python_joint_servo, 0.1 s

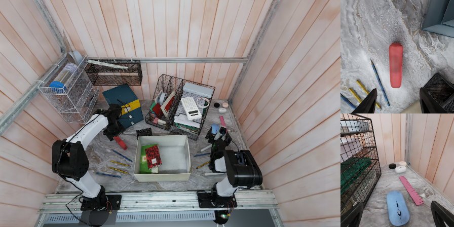R joints -2 90 11 73 19 4, 357 -371 122, 93 -35 -10, -35 -93 -5, 97. L joints -10 99 81 -66 -8 -55, 341 267 114, 13 11 -98, 71 -71 1, 61. Camera -120 -55 886, 63 -1 -77, -2 -100 0
right.servo_j([-0.030, 1.566, 0.195, 1.273, 0.327, 0.077])
right.gripper.move(0.097)
left.servo_j([-0.178, 1.727, 1.419, -1.145, -0.133, -0.968])
left.gripper.move(0.061)

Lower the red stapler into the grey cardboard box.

left.servo_j([-0.178, 1.729, 1.413, -1.140, -0.136, -0.972])
left.gripper.move(0.060)
